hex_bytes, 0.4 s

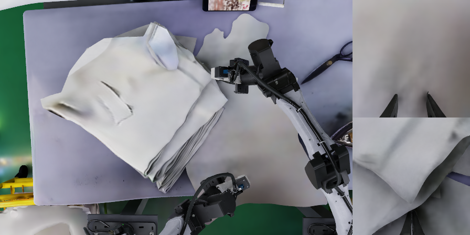R 81 1192 89, -79 61 -1, 2 4 100, 0. L 114 1202 -230, 52 79 32, 51 1 -86, 36. Camera 1219, -4 100 -3, 100 4 0

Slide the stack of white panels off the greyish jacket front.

7B87ED62E7EA80D8038BE9E77CE76B8119D780026E
